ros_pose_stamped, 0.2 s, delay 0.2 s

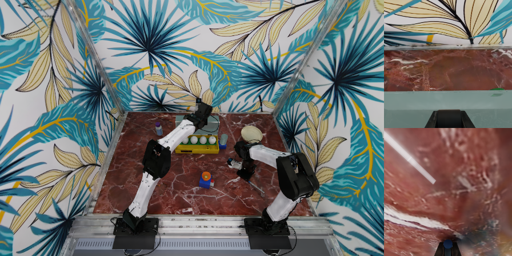R 231 -256 14, -17 -16 -97, 76 -65 -2, 7. L 549 14 171, 78 1 -63, 0 -100 -1, 21. Camera -106 55 889, 62 -1 -78, 0 -100 1
right_pose: {position: {x: 0.2310, y: -0.2558, z: 0.0143}, orientation: {x: 0.902, y: 0.414, z: -0.110, w: 0.040}}
right_gripper: {position: 0.0071}
left_pose: {position: {x: 0.5492, y: 0.0135, z: 0.1709}, orientation: {x: -0.902, y: 0.005, z: -0.432, w: 0.005}}
left_gripper: {position: 0.0205}

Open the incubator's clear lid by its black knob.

right_pose: {position: {x: 0.2367, y: -0.2549, z: 0.0155}, orientation: {x: 0.902, y: 0.418, z: -0.096, w: 0.042}}
right_gripper: {position: 0.0471}
left_pose: {position: {x: 0.5481, y: 0.0118, z: 0.1719}, orientation: {x: -0.902, y: 0.004, z: -0.432, w: -0.001}}
left_gripper: {position: 0.0590}
